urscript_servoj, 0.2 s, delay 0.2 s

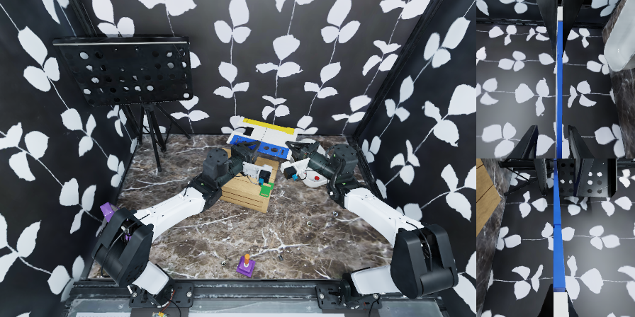R joints 13 81 52 29 -33 -90, 407 -114 300, 70 72 -2, 3 0 100, 4. L joints -36 87 57 29 9 88, 384 0 305, 72 -70 -2, -5 -2 -100, 30. Camera -120 63 871, 63 0 -78, 1 -100 1
servoj([0.2233, 1.4137, 0.8998, 0.5027, -0.5715, -1.5761]) # right
rq_move(244) # right
servoj([-0.6313, 1.5187, 0.9962, 0.5114, 0.1553, 1.5319]) # left
rq_move(172) # left

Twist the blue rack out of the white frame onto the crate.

servoj([0.2229, 1.4141, 0.9007, 0.5023, -0.5767, -1.5758]) # right
rq_move(255) # right
servoj([-0.6379, 1.5446, 0.9983, 0.5347, 0.1573, 1.5551]) # left
rq_move(255) # left
